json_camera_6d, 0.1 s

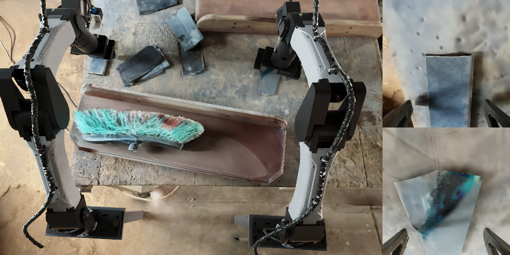R 258 -171 873, 0 27 96, 96 27 -8, 92. L -299 -243 897, 4 4 100, 99 16 -5, 89. Camera 808, 0 -28 -96
{"right": {"position": [0.258, -0.171, 0.873], "rotation": [0.280, -0.924, 0.260, 0.960, 0.269, -0.078], "gripper": 0.092}, "left": {"position": [-0.299, -0.243, 0.897], "rotation": [0.166, -0.985, 0.035, 0.985, 0.165, -0.051], "gripper": 0.089}}

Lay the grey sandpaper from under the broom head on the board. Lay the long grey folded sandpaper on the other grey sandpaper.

{"right": {"position": [0.253, -0.165, 0.877], "rotation": [0.272, -0.923, 0.273, 0.962, 0.261, -0.078], "gripper": 0.093}, "left": {"position": [-0.298, -0.238, 0.903], "rotation": [0.168, -0.985, 0.046, 0.985, 0.166, -0.054], "gripper": 0.089}}
